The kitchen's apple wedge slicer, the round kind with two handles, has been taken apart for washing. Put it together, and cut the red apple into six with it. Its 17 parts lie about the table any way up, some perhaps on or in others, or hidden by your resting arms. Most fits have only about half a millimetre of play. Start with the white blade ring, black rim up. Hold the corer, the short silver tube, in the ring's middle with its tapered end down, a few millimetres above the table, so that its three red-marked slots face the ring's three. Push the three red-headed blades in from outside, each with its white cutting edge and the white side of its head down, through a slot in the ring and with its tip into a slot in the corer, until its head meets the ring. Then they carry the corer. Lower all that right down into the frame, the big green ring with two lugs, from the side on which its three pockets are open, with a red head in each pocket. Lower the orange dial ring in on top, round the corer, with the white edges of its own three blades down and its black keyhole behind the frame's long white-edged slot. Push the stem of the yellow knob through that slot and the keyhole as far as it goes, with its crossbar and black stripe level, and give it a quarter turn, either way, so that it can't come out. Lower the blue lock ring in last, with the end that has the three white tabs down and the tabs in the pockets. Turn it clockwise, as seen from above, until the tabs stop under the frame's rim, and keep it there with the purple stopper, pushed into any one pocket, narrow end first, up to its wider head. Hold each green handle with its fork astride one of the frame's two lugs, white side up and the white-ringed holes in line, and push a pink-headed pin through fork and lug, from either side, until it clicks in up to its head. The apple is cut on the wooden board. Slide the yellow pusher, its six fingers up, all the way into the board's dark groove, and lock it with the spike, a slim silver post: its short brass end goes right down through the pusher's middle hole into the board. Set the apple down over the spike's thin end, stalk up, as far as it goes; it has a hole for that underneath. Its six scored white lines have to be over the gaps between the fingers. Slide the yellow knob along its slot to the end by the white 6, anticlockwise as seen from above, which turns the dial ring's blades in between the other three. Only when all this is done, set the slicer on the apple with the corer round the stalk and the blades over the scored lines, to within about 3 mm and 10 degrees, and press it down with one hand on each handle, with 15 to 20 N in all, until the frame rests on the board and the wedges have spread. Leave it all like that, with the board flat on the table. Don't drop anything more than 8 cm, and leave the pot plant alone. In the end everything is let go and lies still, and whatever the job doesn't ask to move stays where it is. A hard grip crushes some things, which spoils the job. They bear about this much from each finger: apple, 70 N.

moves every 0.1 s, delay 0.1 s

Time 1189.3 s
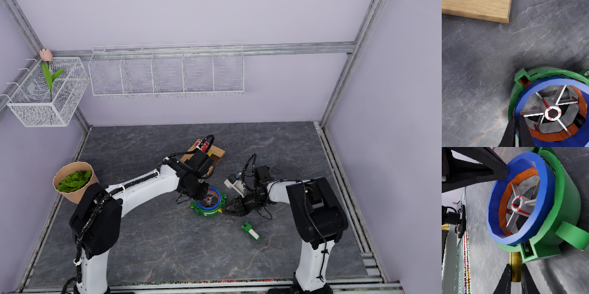C551 R499715348414550490537574557012 L476710364510596527592502461005

L498500498
L498500498
L498500498
L498500498
L498500498
L498500498
L498500498
L498500498
L498500498
L498500498
L498500498
L498500498
L498500498
L498500498
L498500498
L499500498
L499500498
R499499502501502500490 L499500498499501500496
R499499503501504500490 L499500499499502500496
R499498504501505500490
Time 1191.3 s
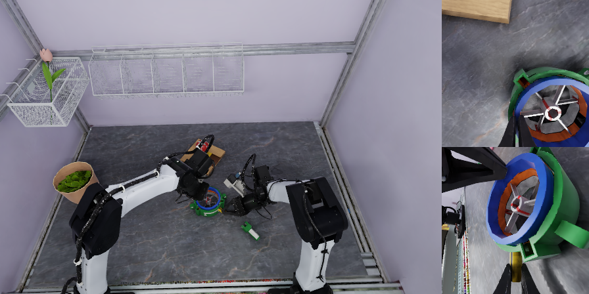C551 R499715348414550491537574557012 L476710364509596527592502460005

R500498503502506500490 L501500499500504500496
R501498502502507500490 L502500499500505499496
R501498502502509500490 L502500500500506499496
R502499500501508499490 L502500500499506499496
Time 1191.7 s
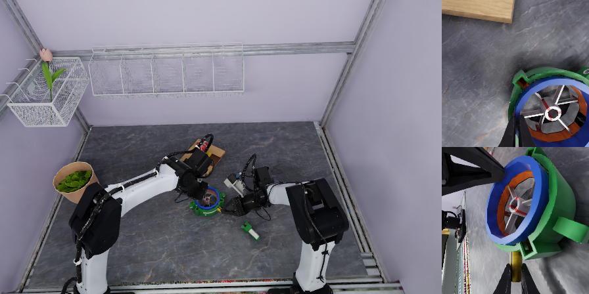C551 R498715349413549494538574555012 L475710364509596527592503460005

R503500497501506498490 L503500499499506499496
R504500498501504498490 L503500499499506499496
R505500498500503498490 L504500499499506499496
R505500499 L503500499500505499496
